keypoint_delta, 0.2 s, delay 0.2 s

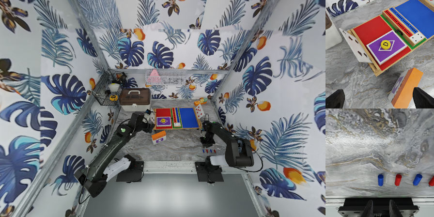R 367 838 262, 2 96 -29, 100 -2 2, 22. L -97 629 370, 37 68 63, 86 0 -51, 89. Camera 899, 1 78 63, 100 -1 0

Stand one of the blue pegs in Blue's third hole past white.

R501520494503495484494497485 L500500500504500498497500502
